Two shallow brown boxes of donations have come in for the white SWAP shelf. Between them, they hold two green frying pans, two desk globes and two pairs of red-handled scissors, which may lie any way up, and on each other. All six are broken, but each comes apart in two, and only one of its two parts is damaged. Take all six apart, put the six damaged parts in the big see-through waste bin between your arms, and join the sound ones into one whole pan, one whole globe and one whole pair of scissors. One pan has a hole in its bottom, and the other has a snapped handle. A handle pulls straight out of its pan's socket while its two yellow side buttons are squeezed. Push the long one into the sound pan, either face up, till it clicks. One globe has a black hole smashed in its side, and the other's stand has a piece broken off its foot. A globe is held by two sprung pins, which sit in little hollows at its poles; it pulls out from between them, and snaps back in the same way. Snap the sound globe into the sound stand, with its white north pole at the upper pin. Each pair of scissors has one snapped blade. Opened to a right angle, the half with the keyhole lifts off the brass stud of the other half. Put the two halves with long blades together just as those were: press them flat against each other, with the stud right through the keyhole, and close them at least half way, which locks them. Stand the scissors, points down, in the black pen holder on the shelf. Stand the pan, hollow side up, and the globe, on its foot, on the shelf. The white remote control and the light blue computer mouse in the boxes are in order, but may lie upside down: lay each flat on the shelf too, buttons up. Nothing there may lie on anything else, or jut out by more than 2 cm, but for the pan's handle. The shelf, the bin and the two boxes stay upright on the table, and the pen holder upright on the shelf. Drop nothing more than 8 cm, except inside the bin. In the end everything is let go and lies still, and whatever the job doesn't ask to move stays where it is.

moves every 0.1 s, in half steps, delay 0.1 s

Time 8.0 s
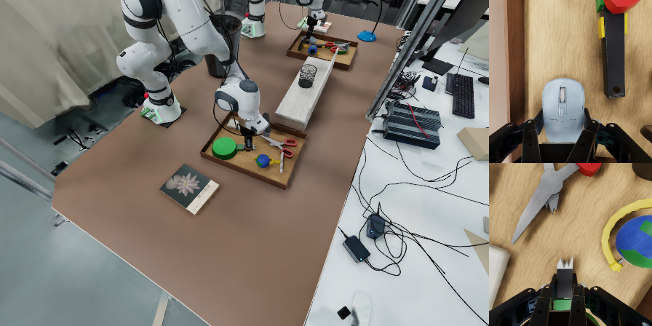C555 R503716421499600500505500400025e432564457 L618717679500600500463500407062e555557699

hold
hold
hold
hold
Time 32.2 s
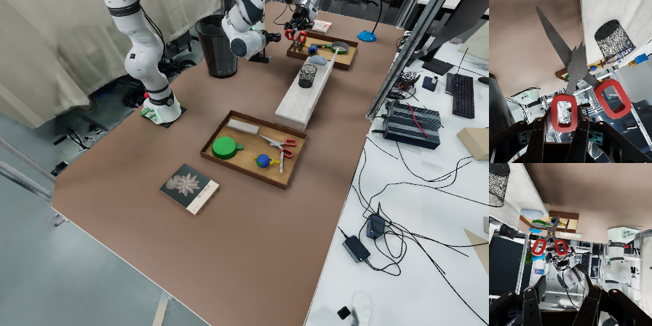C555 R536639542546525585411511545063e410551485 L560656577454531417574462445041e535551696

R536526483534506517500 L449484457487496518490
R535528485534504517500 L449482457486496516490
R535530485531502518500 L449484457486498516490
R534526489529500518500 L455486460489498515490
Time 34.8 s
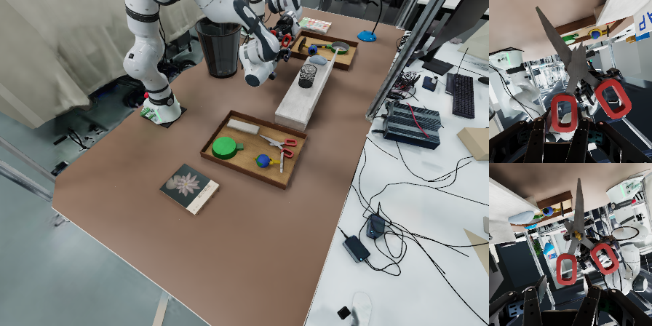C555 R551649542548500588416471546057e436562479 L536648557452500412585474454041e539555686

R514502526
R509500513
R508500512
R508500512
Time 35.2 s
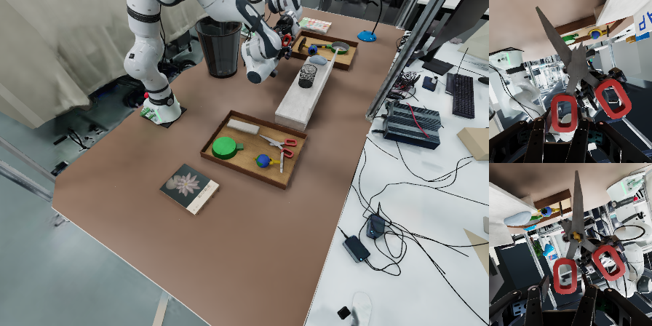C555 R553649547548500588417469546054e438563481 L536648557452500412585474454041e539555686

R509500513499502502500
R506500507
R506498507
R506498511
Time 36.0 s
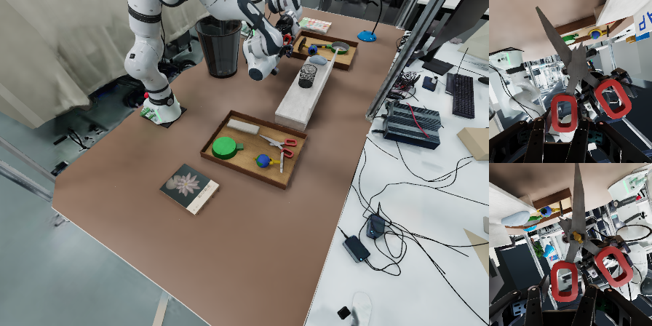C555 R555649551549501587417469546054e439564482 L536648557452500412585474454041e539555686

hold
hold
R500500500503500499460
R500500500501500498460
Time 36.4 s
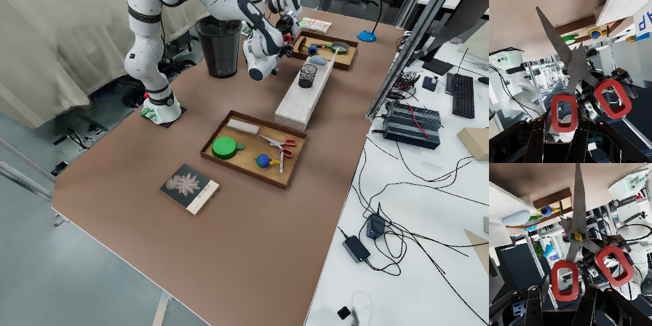C555 R555649551549501587417468547053e439564482 L536648557452500412585474454041e539555686

R498500499500500500460
R501500498500500500460
R500500500500500500460
R498500499500500500460
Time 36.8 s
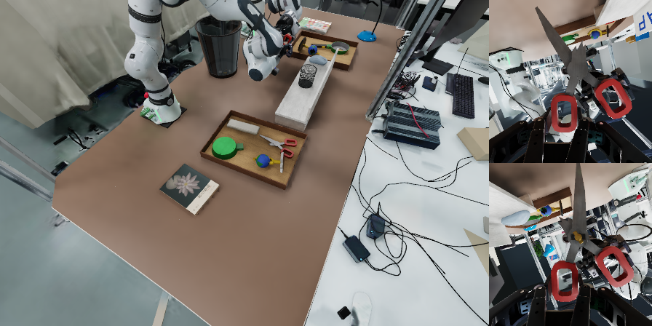C555 R555649551549500587417468546041e439564482 L536648557452500412585474454041e539555686

R498500499500500500460
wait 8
R503502497504500506490 L497504503494500493490
R509506495509500515490 L494508504491500485490
R511512494511500520490 L493512506489500482490
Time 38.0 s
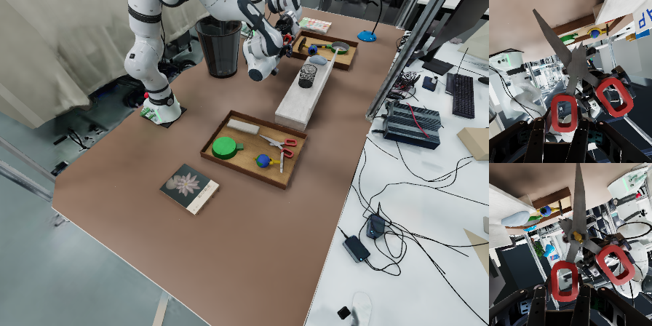C555 R555649550549500587418465546040e439564482 L536648557452499412584470454041e539555686

R513514495512500521490 L493512506488498479490
R513514495512500523490 L490512507488498479490
R512514497512498523490 L490512507488498479490
R512514497512498523490 L491512505488500479490
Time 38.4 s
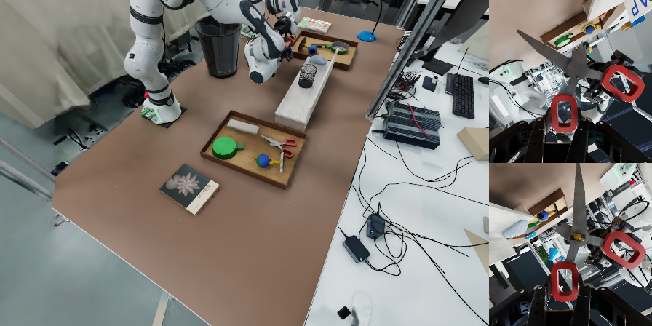C555 R558651549550500587426448543040e441566481 L533651559451499413578454457041e539556685

R513514495512500523490 L493514506488500479490
R511516496512500521490 L491516505488500479490
R510516498512500521490 L491514505488500479490
R510514498510500518490 L494512504490498482490
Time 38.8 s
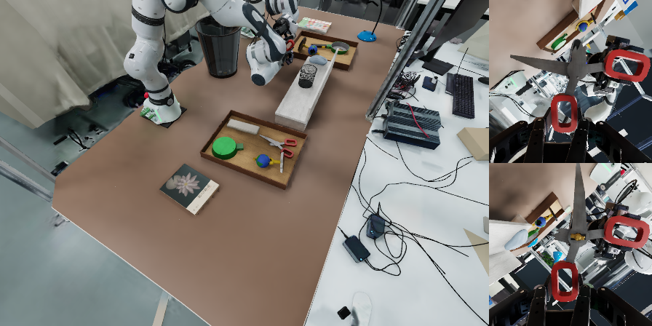C555 R559654548550500587435434537040e444568480 L532653560451499413569438462041e540556684

R509510500509498515490 L495510502491498485490
R505504502505498509490 L496506500495500491490
R505502504
R501500498 L502500501
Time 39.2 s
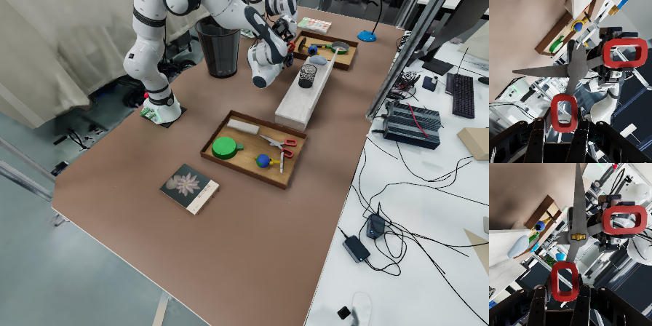C555 R560656547549501587441427534040e445569479 L531655561451500413563431465041e540556684

R496500494 L503500508
R496500494 L503500508
R494498493 L504498511
R494498495 L506496511
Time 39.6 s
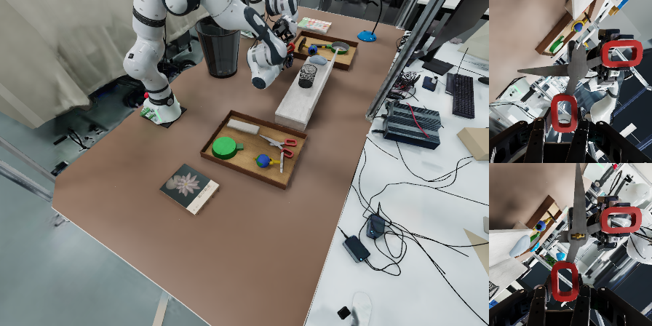C555 R560656546550500587441427534040e445569479 L532655562451500413563431465041e540556684

R495498496 L505498509
L500498504
hold
R500500504
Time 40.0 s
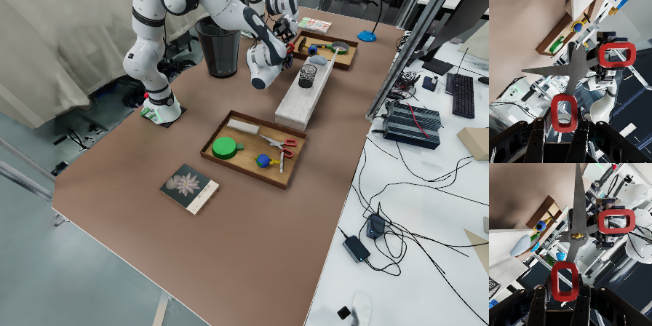C555 R559656544550500587441427534040e444568478 L533655563451500413563430465041e540556685

R500500504
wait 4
L505494518503502499490
L510490540505504498490
L491472544514512493490
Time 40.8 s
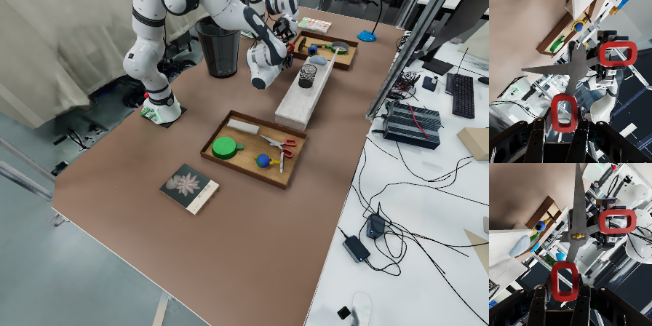C555 R559656545549500587441427534040e445568478 L532655564451500413563431465041e540556685

L467458533520518489490
L449448516524522485490
L451452515524520487490
L455458517523520488490
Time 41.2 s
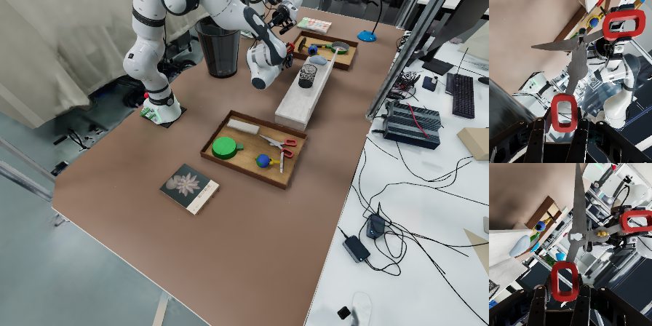C555 R559656545549500587441427534040e445568478 L526645571440516421551432447041e525550698

L456458515524520487490
L453456516524520487490
L453454516524520487490
L455458517525522487490
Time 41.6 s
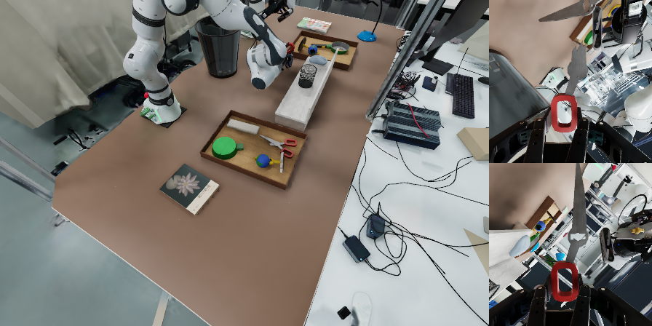C555 R559656545549500587441427534040e445568478 L516636574432534435536438430041e515549708

L456458515525522487490
L451460517524522487490
L447468520524522485490
L443474520526522486490
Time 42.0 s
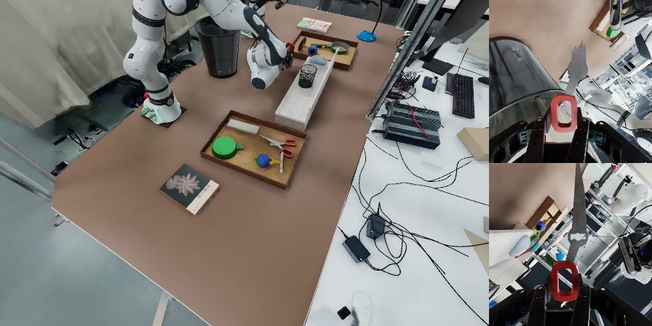C555 R559656545549500587441427534040e445568478 L505627578427551453518449416041e510549712

L442476517526522486490
L441486519525522487490
L440490517524520487490
L439498518524520487490
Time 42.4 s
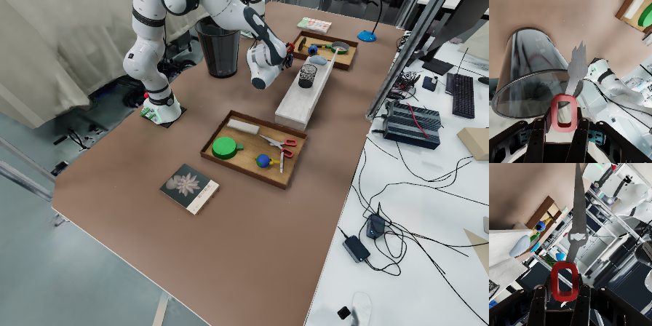C555 R559656545549500587441427534040e445568478 L493623582427563473502462407041e509549712

L437500518524520487490
L437504518524522487490
L442504517524522487490
L442514517525522487490
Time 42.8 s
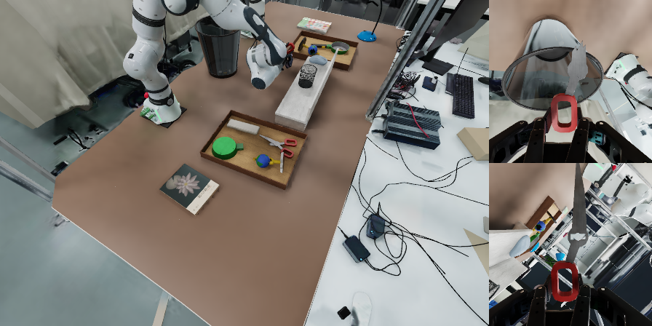C555 R559656545549500587441427534040e445568478 L478623587432574498483481403041e512549706

L442522516525520487490
L450538513524520487490
L456544511521520488490
L468552507515514491490
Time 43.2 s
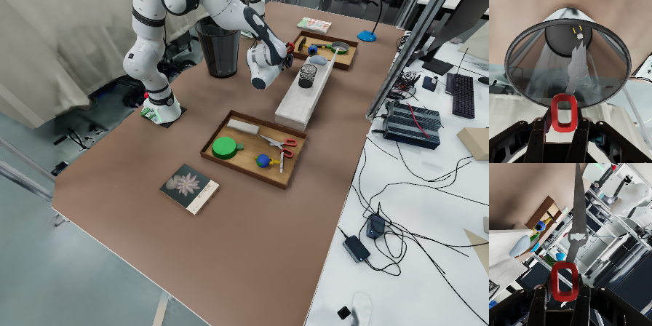C555 R559656545549500587441427534040e445568478 L466629591441578520467500405041e518551695

L479560504511510494490
L496566500504504495490
L498562499
L501538498
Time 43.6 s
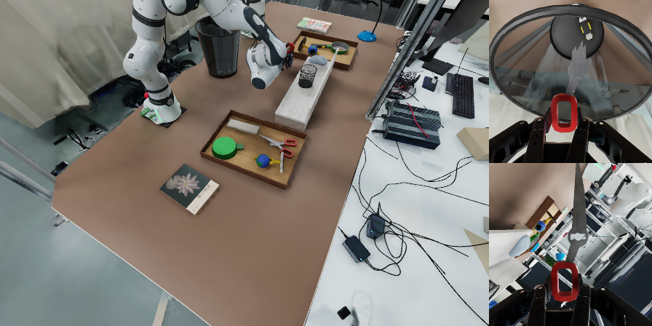C555 R559656545549500587441427534040e445568478 L462641592445579529462508408041e522553686

L500530500
L500530496
L501534498
L503528499
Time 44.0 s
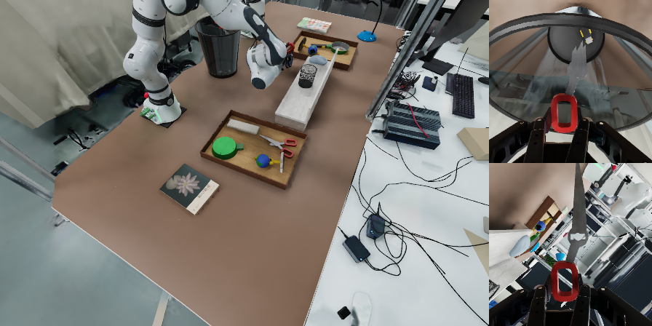C555 R559656545549500587441427534040e445568478 L462648592446579529462508408041e523554684

L503520499
L503520499
L501518498
L501516498
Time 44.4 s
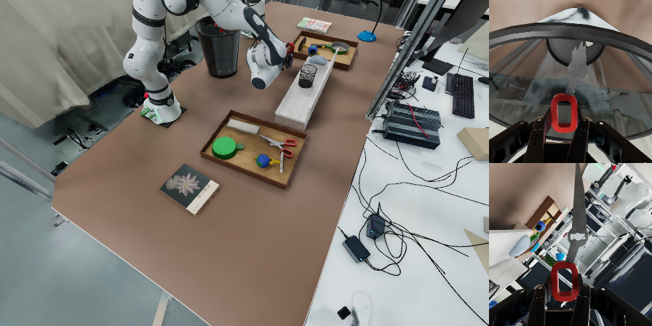C555 R559656545549500587441427534041e445568478 L462652592446579529462508408041e524554682

L501516498
L502518501
L503514499
L503508499
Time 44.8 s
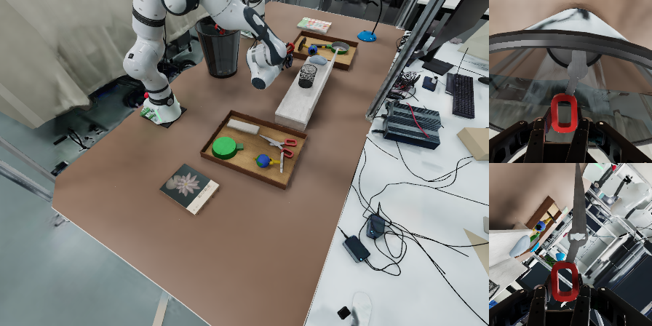C555 R559656545549500587441427534041e445568478 L462654592446579529462508408041e524555681

L501504498
hold
hold
hold
hold
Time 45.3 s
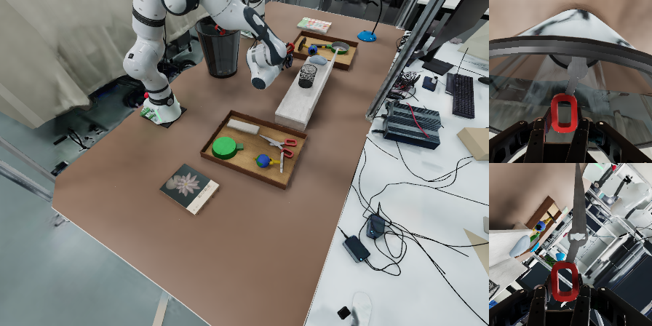C555 R559656545549500587441427534041e445568478 L462655592446579529462508408041e524555681

hold
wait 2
L500500500502500501525
L500500500502500501525
L500500500500500500525
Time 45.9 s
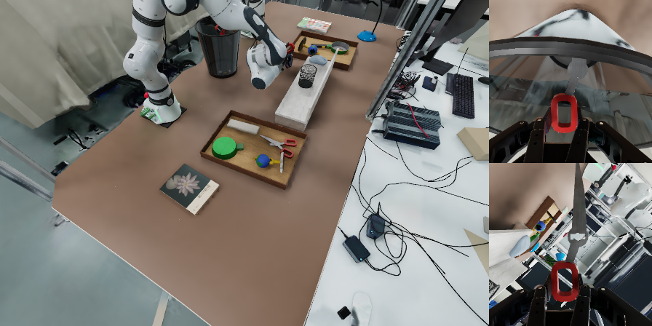C555 R559656545549500587441427534041e445568478 L462655592445579529462508408044e524555681

L500500500500500500518
L499500502500500500509
hold
hold
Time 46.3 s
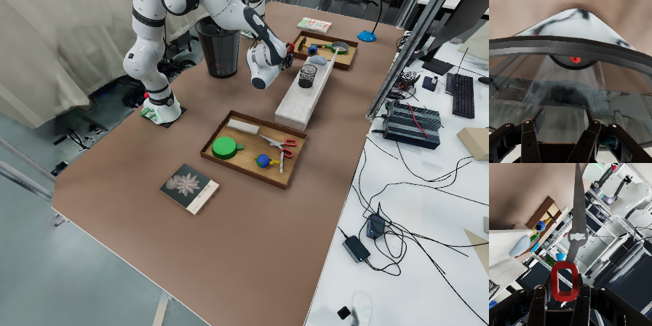C555 R559656545549500587441427534041e445568478 L462655592445579529462508408066e525555680

hold
hold
hold
hold
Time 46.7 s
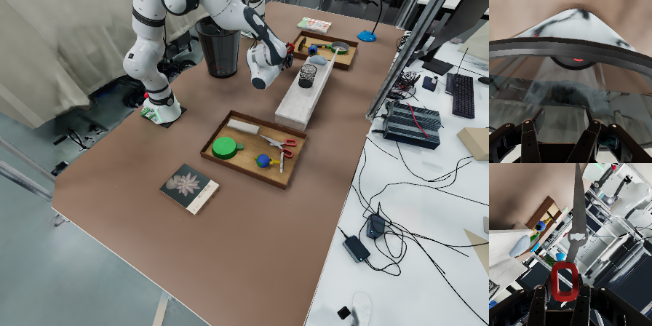C555 R559656545549500587441427534041e445568478 L462655592445579529462508408066e525555680

hold
hold
hold
R488506488492500499490 L500476500
R477510474485500495490 L500452500
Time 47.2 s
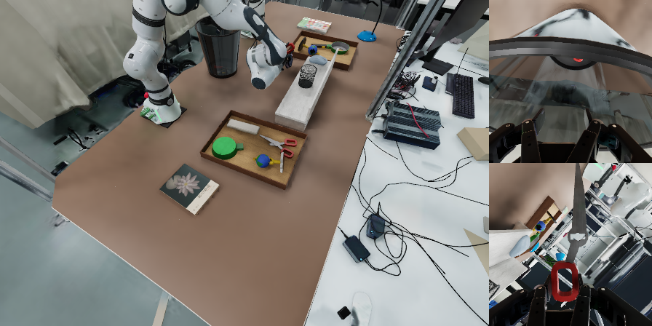C555 R559656545549501587441427534041e444568478 L462655592445578529462508408066e524555681

R476516485475498491490 L512432503
R484520506472498489490 L523432508499500497500
R494520519476498494490 L521456507
R495520522475498493490 L531464510500500496500
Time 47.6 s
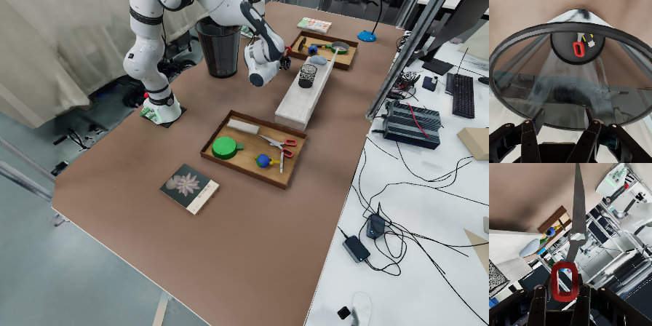C555 R556660543549513586437437545041e441565480 L465642593446579529462507408066e522553687

R494522517468496488490 L542468515500500496500
R494530528463494490490 L565468516496498494500
R493528534463492490490 L566474519496498494500
R497528527463490490490 L562492519498500495500
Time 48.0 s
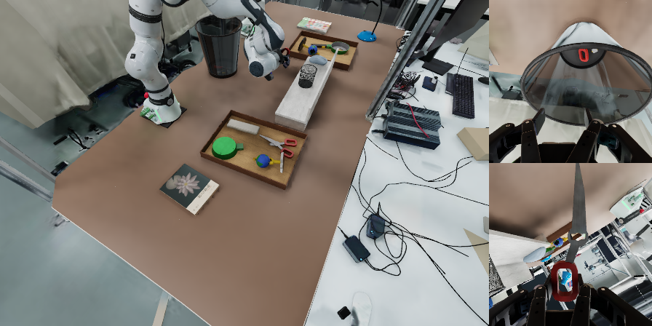C555 R554666548547529583430454555041e439564484 L475636596449582527463507407066e519551693

R494528524465490491490 L565498516498500495500
R495528526465488491490 L570502514499500493500
R494530528465488491490 L570502516499500493500
R497530527467486491490 L568502515499500493500
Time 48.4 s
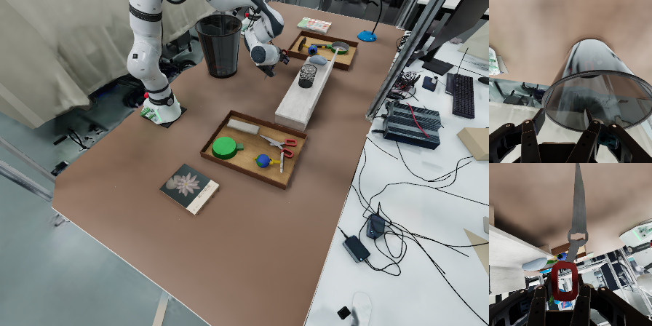C555 R553671553544545578424472558041e439564488 L487635599451584526464507407066e517550698

R497532527466484493490 L570500514496500494500
R497532527466482493490 L571500519496500494500
R497530527467482496490 L569500518498498495500
R495530526467480496490 L570502516499500493500
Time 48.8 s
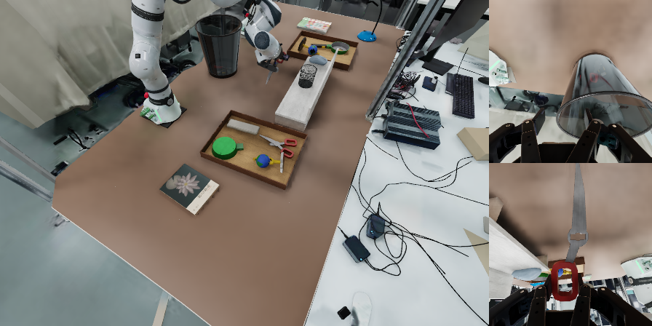C555 R552678560537563569415494552041e440566494 L503635602455586523465507407066e516549701

R496532523467480496490 L570502514499500493500
R497530525467480496490 L570500516497500492500
R497532527469480497490 L569500518496500494500
R497530525468478499490 L569500518498500495500
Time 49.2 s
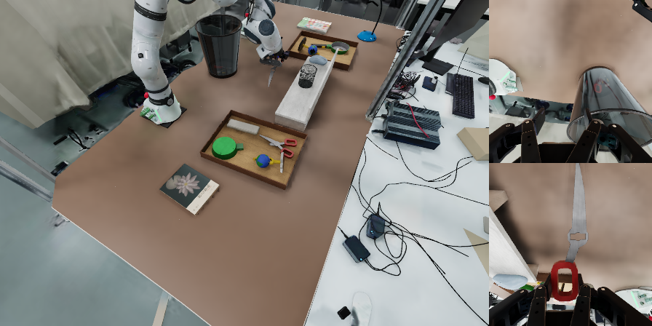C555 R551684565530576557408508538041e442569500 L517635605459588522466507406066e516549703

R496532523468478499490 L568502515498500495500
R496530523467478500490 L570502514499500493500
R495530526470476499490 L570502514497498492500
R497528525469476501490 L570500516497500492500
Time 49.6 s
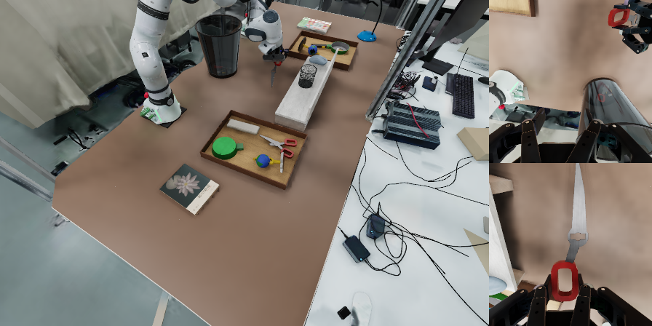C555 R550691571522587543403516518041e443572508 L531635609462590520467507406066e516549705

R499528522471476502490 L570500516498500495500
R498528523470476504490 L570502516498500495500
R498528523472474505490 L570502516498500495500
R498528523471474506490 L568500520499500493500
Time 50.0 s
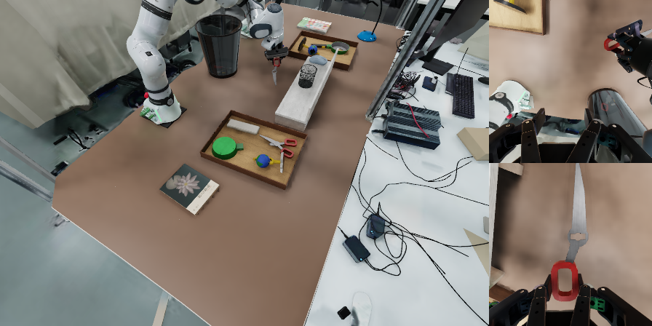C555 R548696576515594530401517499041e444577516 L543635612465592518467506406066e517549705

R498528523473474507490 L565500525499498493500
R498532523474474508490 L562500533497498492500
R500538524476474509490 L561502541497500492500
R500542520479478508490 L554504546497500492500
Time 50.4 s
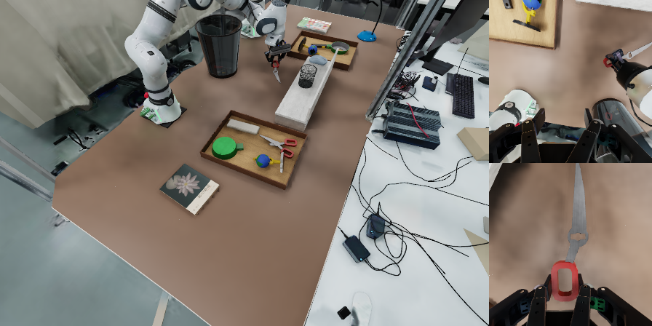C555 R547703581506599513403509477041e447586524 L557635617469594516469506405066e517549706

R502540516483482508490 L552506545498500495500
R500534509489488504490 L555514543496500494500
R503530503495494502490 L557520539497500492500
R502526501 L556530532497500492500
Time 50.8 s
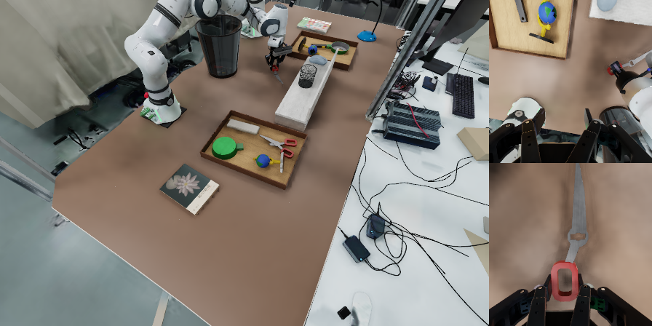C555 R547713585500600501407501463041e451598529 L569637627473595514469505405066e515549710

R502524501 L554534527499500493500
R501512503 L557542519499498493500
L556544517498498495500
R502494501 L556546517496500494500
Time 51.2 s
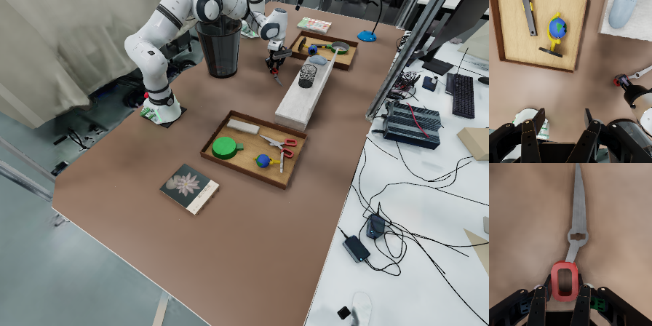C555 R547717585500600501407500462041e452601529 L579643632477597512471505405066e515549710

L556544517497500492500
L556544517499500493500
L554544516498500495500
L558544517498500495500
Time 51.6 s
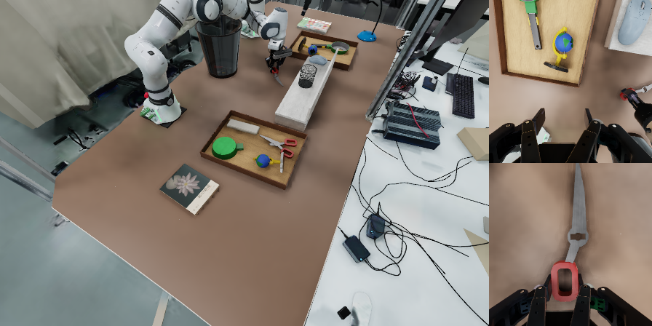C555 R547717585500600501407500462041e452601529 L591653636481598509471504404066e520549708

L556544517499500493500
L554544516499500493500
L557544515496500494500
L557544519496498494500
